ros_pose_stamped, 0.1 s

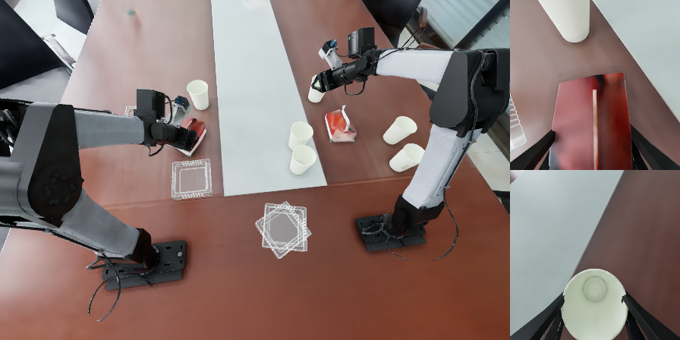R 542 -261 79, 59 26 -77, 40 -92 0, 69. L 378 254 24, 50 -28 -82, -49 -87 -1, 79. Camera -53 106 597, 43 -11 -89, -13 -99 6
right_pose: {position: {x: 0.5422, y: -0.2613, z: 0.0794}, orientation: {x: -0.921, y: -0.193, z: -0.332, w: 0.069}}
right_gripper: {position: 0.0694}
left_pose: {position: {x: 0.3775, y: 0.2543, z: 0.0235}, orientation: {x: 0.922, y: -0.245, z: 0.291, w: 0.074}}
left_gripper: {position: 0.0786}

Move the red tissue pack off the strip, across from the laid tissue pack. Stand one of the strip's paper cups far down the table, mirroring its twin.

right_pose: {position: {x: 0.5411, y: -0.2614, z: 0.0774}, orientation: {x: -0.920, y: -0.196, z: -0.333, w: 0.070}}
right_gripper: {position: 0.0683}
left_pose: {position: {x: 0.3772, y: 0.2533, z: 0.0206}, orientation: {x: 0.920, y: -0.248, z: 0.291, w: 0.079}}
left_gripper: {position: 0.0686}
